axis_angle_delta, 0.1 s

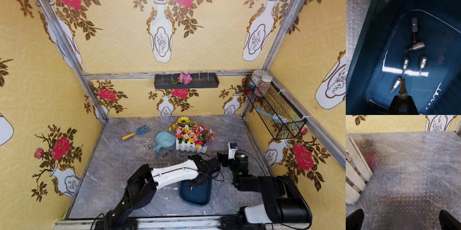R 350 -307 83, 90 1 -43, 0 -100 -3, 93. L 192 -89 78, 17 3 -99, 14 -99 -1, 9. Camera -104 13 892, 70 0 -71, -2 -100 -2

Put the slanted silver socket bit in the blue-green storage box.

right position: 0.0 0.0 0.0
left position: -0.6 -1.6 -1.6; rotation: -0.33 0.13 0.94 1.3; gripper: 0.0
